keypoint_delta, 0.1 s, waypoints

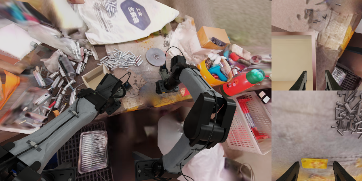R 292 687 249, 0 100 -1, 98 0 20, 62. L 20 636 161, 29 93 23, 64 -1 -77, 35. Camera 700, 19 93 32, 98 -20 0

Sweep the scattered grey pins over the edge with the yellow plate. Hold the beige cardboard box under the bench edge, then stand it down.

R499508499503499498494499495 L501494502499499508503498500
